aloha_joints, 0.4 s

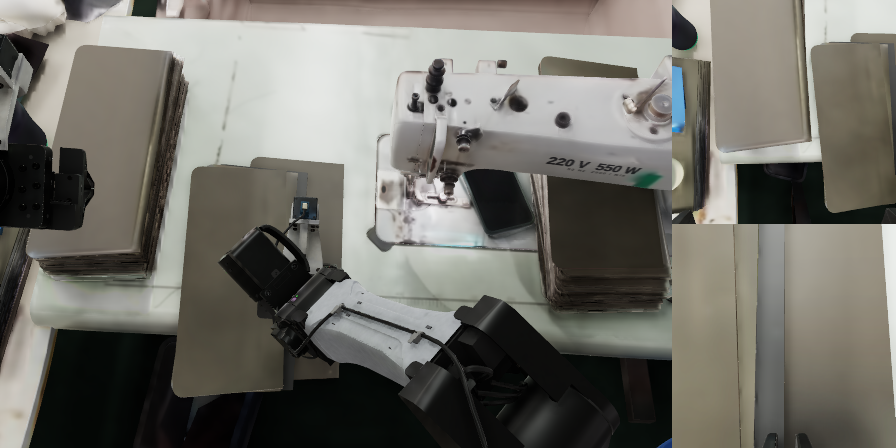R joints 51 109 59 -16 21 46, 304 48 18, 52 8 -85, 2 -100 -8, 11. L joints 13 77 98 -84 6 12, 274 274 311, 46 0 -89, -1 -100 -1, 91. Camera 15 -14 822, 42 2 -91, 6 -100 0
[0.226, 1.342, 1.709, -1.472, 0.105, 0.212, 0.96, 0.890, 1.901, 1.036, -0.273, 0.369, 0.799, 0.11]

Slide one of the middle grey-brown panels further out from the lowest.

[0.226, 1.342, 1.709, -1.472, 0.105, 0.212, 0.97, 0.827, 1.826, 1.051, -0.268, 0.290, 0.594, 0.27]
